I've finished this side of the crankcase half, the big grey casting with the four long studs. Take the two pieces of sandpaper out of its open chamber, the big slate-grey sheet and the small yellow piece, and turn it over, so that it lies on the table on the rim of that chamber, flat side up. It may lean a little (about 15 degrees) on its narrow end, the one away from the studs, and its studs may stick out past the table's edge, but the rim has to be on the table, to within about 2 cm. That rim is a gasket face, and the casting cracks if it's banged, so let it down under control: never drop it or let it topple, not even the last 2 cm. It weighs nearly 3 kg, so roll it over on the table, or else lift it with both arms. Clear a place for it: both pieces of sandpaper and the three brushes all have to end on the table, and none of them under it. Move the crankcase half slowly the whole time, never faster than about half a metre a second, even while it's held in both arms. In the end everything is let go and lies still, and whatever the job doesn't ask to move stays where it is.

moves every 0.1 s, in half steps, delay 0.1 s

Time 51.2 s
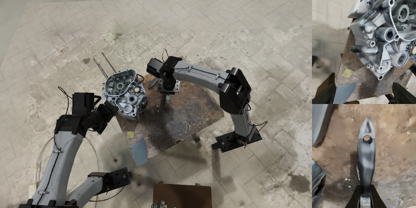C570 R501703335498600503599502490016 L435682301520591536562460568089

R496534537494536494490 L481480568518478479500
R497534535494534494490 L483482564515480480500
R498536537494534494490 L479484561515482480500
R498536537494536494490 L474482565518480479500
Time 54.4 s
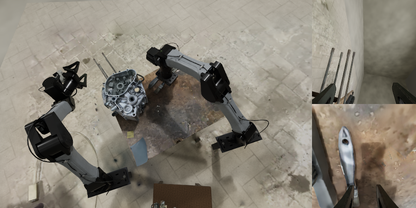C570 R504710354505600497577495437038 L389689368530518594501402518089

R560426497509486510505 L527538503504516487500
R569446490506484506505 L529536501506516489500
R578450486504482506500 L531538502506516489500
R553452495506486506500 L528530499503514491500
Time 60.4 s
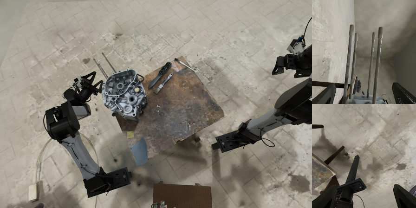C570 R626670337499600501599502484088 L402710367550503586493401508089

hold
hold
L506502513508500494500
L513504525518500491500
L519514538516500484500
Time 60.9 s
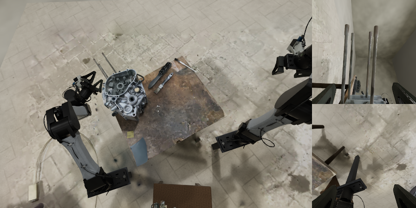C570 R626670337498600501599502484088 L403708368551496586494400499089

L515518543511500480500
L508506539508498484500
L501496534504498487500
L498492531503496491500
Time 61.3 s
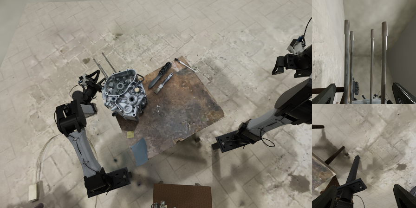C570 R626670337498600501599502484088 L407712373551489585487401495089

L499492529504496493500
L498496525504498495500
L499498523
L501498523
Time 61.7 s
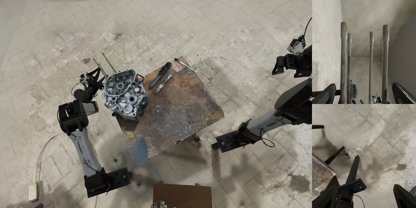C570 R626670337499600502599502484088 L408711375551486585485401493089

L501496523
L500498519
L496502513
L494504511499496497460
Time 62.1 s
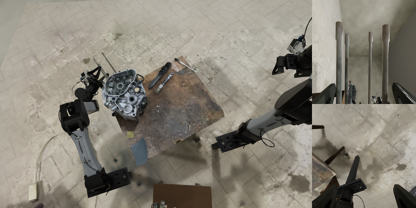C570 R626670337499600502599502484088 L409710377551486585485401492089

L492504510499496497460
L492502510501498498460
L492496510502498501460
L493496508500498500460
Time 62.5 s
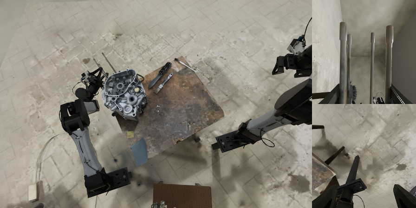C570 R626670337499600502599502484088 L409711377551486585485401493068

L494496506501496498460
L492496506
L492496506
L492496506
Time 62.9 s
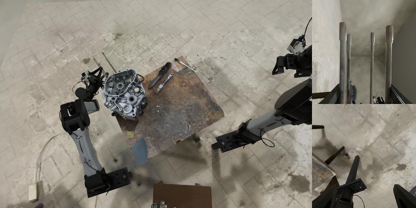C570 R626670337499600502599502484088 L409711378552486584485401493068

L492496504
L494496504
L494496504
L492496504
L492496504
L494496504
L494496504
L495498503
L495498503
L495496503
L495496503
L495496503
L495498503
L495498503
L497466501505496504490
L500436500509496510490
L502406494516496516490
L506376489523498520490
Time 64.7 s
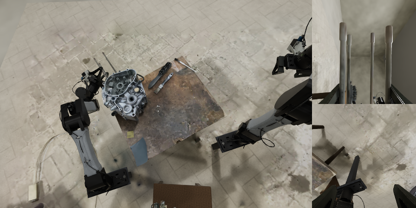C570 R626670337499600502599502484088 L410711378551487585486401493068

L517346480531502527490
L518350479532508525490
L519356481530512523490
L525338477536512525490
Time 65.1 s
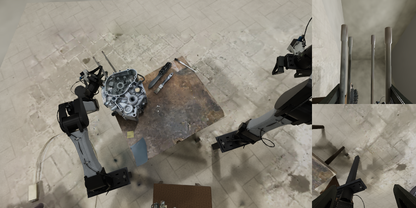C570 R626670337499600502599502484088 L410707378547489588492401492068

L523344476537512523490
L522350478535514522490
L534326469542516527490
L534328469542516527490
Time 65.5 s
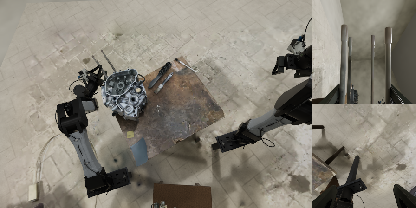C570 R626670337499600502599502484088 L410704377547490588495401491068

L533334471540516524490
L530348474537516521490
L527356475534516518490
L527356475534516518490
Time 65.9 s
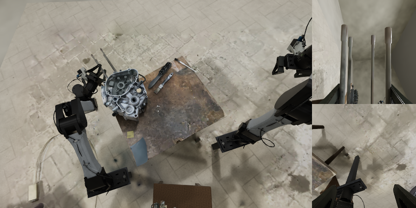C570 R626670337499600502599502484088 L410701377547490588499401489068

L527356475536516518490
L527362477535518516490
L536342470538516524490
L546334458538514530490
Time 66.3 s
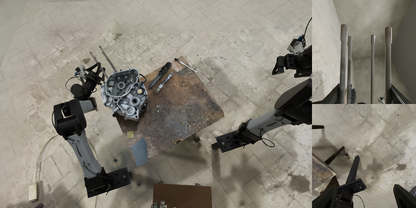C570 R626670337499600502599502484088 L412694375550485586503402481068

L537366466530510523490
L536372463529506520490
L539382460527502520490
L541378448530500525490
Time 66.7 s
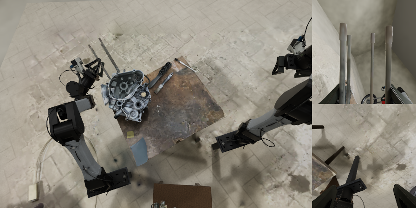C570 R626670337499600502599502484088 L419676370557480580516408465068

L551374443533500526490
L558378440533502528490
L564388437533502528490
L568398436531504527490
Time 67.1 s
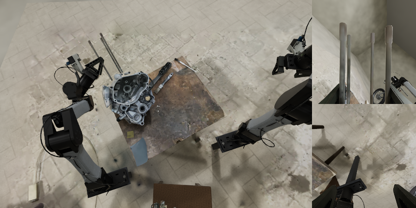C570 R626670337499600502599502484088 L428660362562476575529419450068

L564416441528506522490
L560430448523506518490
L548446459518504515490
L546452458518504515490
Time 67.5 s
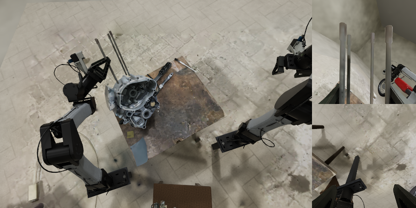C570 R626670337499600502599502484088 L441647351570474566537434435068

L549454455518506515490
L546456457519506513490
L550460453519508513490
L548462451519506513490
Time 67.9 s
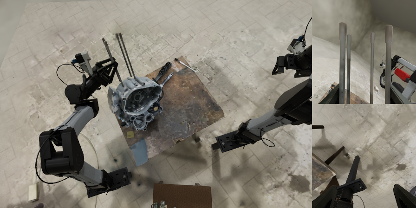C570 R626670337499600502599502484088 L450642345576473559537444426068

L543466453517504512490
L542470451519504513490
L541470448520504511490
L536474451518502510490
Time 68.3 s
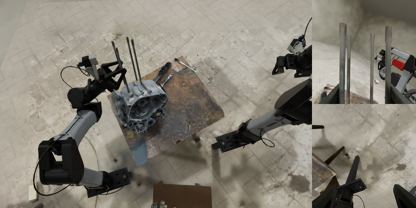C570 R626670337499600502599502484088 L460637335583474550536456417068

L537476447520498511490
L533478446520496511490
L530480449518494508490
L529484451518492508490
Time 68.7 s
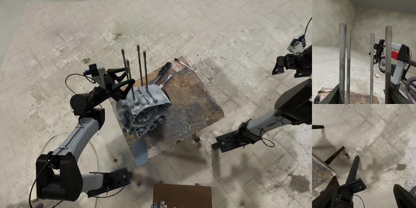C570 R626670337499600502599502484088 L469634323588475541534471411068

L530484449520490509490
L521486463515490505490
L520488465515488505490
L523490463517486506490
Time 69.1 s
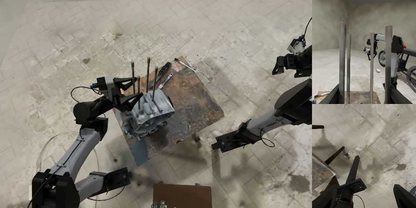C570 R626670337499600502599502484088 L476634312591478535533485407068

L529488453521482507490
L531484451523482508490
L531480453525472508490
L538480445528470512490
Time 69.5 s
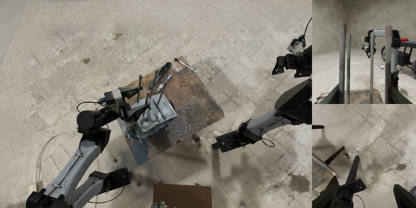C570 R626670337499600502599502484088 L481634302591481537538498407068

L541484446529466514490
L542486457526462515490
L537490477525458515490
L532492487523456514490
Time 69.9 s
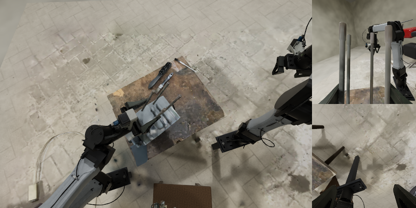C570 R626670337499600502599502484088 L490634291587485547549515414068

L530494499521454513490
L530494504521452513490
L532496511520452515490
L538500519519450519490
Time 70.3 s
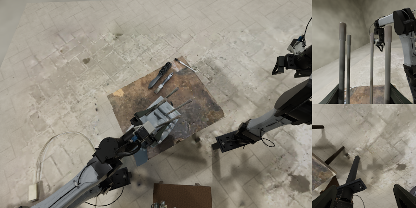C570 R626670337499600502599502484088 L497635287576487563564529429068

L543504529516448520490
L547504537515446524490
L546506545513446525490
L545508549513446525490
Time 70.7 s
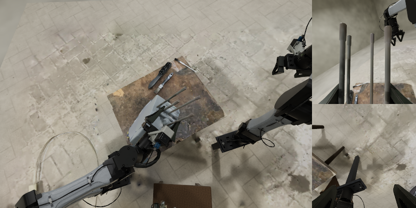C570 R626670337499600502599502484088 L505639289561489578574541447068

L543508553512448527490
L545510555511448529490
L544512557509450529490
L545516560509452530490
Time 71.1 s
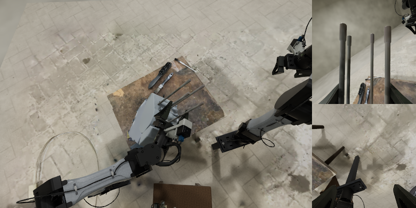C570 R626670337499600502599502484088 L510642296543492590580550466068

L546520564506456534490
L548524565505458535490
L545528568502460537490
L541530573500460536490
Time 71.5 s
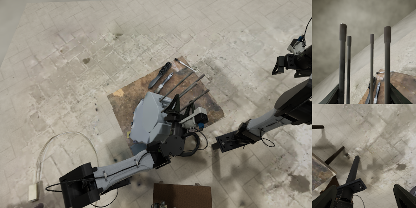C570 R626670337499600502599502484088 L516648306521495598578561486068

L530518555501472528490
L527520558499474527490
L529528565496474530490
L532530561496478530490
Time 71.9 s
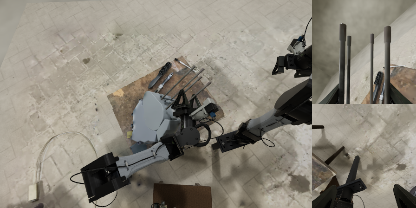C570 R626670337499600502599502484088 L519653314504498600572569498068

L538538557495484532490
L542546556493486533490
L536538548494490530490
L542540539494496530490
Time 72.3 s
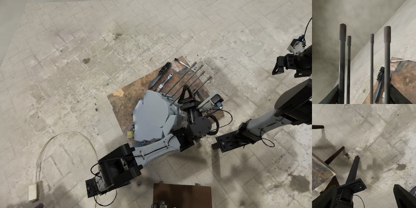C570 R626670337499600502599502484088 L524661322494501600563578503068

L545546534492498531490
L552556534491498533490
L553558531491500533490
L548556527492502531490
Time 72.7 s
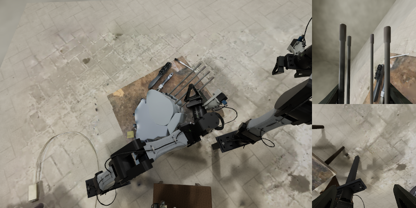C570 R626670337499600502599502484088 L529669326491504600553585501068

L545556524492502531490
L543556523492502531490
L544560521490502530490
L540560520490502530490
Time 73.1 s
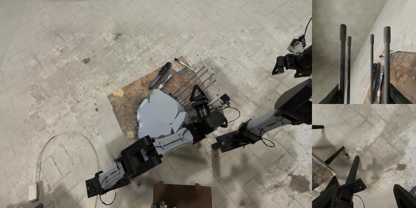C570 R626670337499600502599502484088 L535679328491508599542591497068

L539558517492502529490
L539560517491502533490
L543568517488506536490
L538554513488508530490
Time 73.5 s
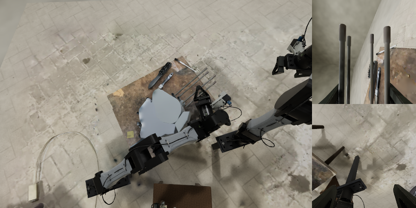C570 R626670337499600502599502484088 L538685331486509599534594496068

L540568512485512533490
L540578512483514539490
L542586512482516540490
L539582509483518539490
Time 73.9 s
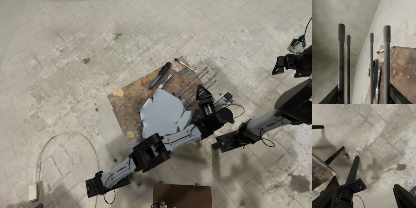C570 R626670337499600502599502484088 L539686332481509598531595497068

L537582508482518536490
L535584508482520536490
L536586506481520538490
L536588506481520538490
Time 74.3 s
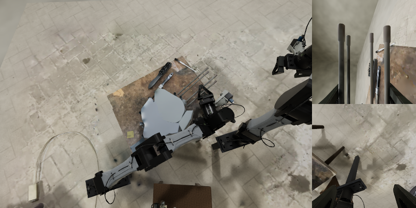C570 R626670337499600502599502484088 L541688333480510598527596496068

L536592506478520539490
L536592506478520539490
L534588505480520535490
L531582502480520533490
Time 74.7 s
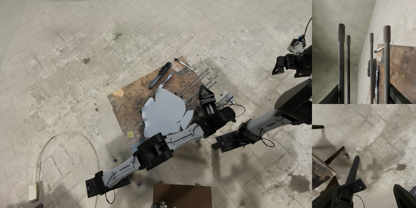C570 R626670337499600502599502484088 L542691333480511597523597494068

L529578501483520532490
L529578501483520532490
L529578501483520532490
L529578501481520532490
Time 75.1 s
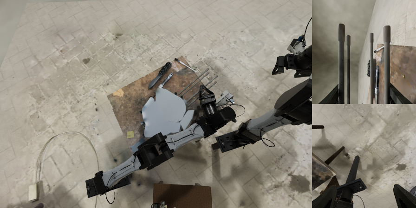C570 R626670337499600502599502484088 L542691333480511597522597494068

L525572500482520530490
L519560500486516523490
L511546499490510518490
L506534500492508512490
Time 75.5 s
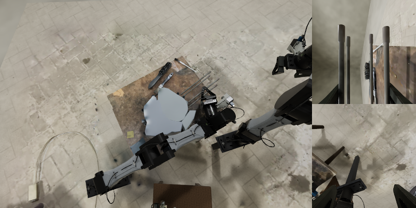C570 R626670337499600502599502484088 L545697333484514598513598488068

L502522501496504507490
L498512499
L498512499
L498510499
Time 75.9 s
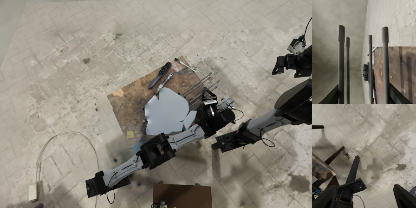C570 R626670337499600502599502484088 L546699333486515598510599486068

L498510499
L498510499
L498510499
L498510499
L498510499
L498510499
L499510497
L498510499
L498508499
L498506499497500501525
L499504497497500501525
L500498500500500500521
L491480501508492490500
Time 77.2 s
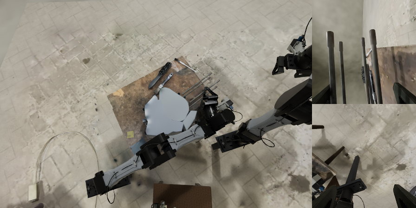C570 R626670337499600502599502484088 L547702333490519598503598481092

L489480501508490490500
L487480500508490488500
L484476484508488488500
L484474467508488488500
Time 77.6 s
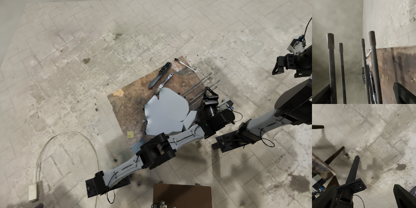C570 R626670337499600502599502484088 L548702333491519598502598481092

L479466451508488488500
L480458434509486486500
L482436428510486484500
L482414428510486482500
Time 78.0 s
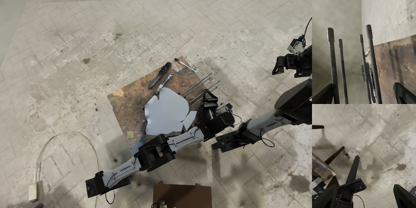C570 R626670337499600502599502484088 L546701328492521597498598479093

L476378441514484477500
L467336459518480470500
L468334481523478463500
L470356496525476462500
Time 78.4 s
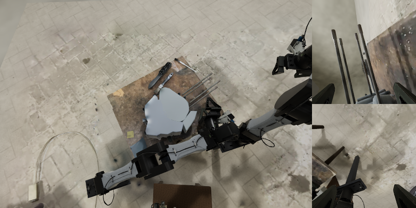C570 R626670337499600502599502484088 L547697317494526596491596474093

L463358492524476468500
L456348481521478475500
L458350486522478472500
L468358489525478464500
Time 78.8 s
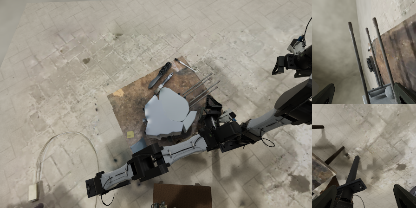C570 R626670337499600502599502484088 L544688316493526596491596474093

L465358486524478466500
L461354483522478472500
L467356485524480468500
L475358492528480461500
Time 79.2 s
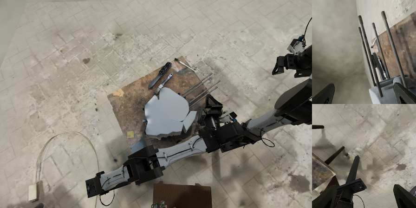C570 R626670337499600502599502484088 L542681313492526596490596473093

L476372496527480463500
L475390498524480466500
L475398500524480468500
L475398498524480468500
